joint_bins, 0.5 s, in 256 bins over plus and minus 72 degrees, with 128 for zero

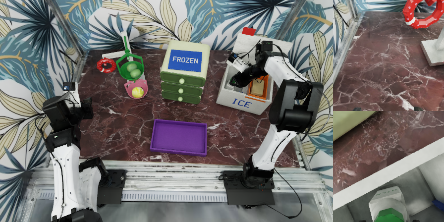R joints -7 110 88 -49 -23 -47, 440 -295 114, 32 35 -88, 70 -72 -2, 39. L joints 22 37 32 -24 14 8, 266 364 210, 87 8 -48, 8 -100 -2, 45. Camera -127 11 844, 48 3 -88, 1 -100 -2

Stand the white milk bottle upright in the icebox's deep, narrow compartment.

125 122 131 118 129 132 115 128 128 128 128 128 128 130
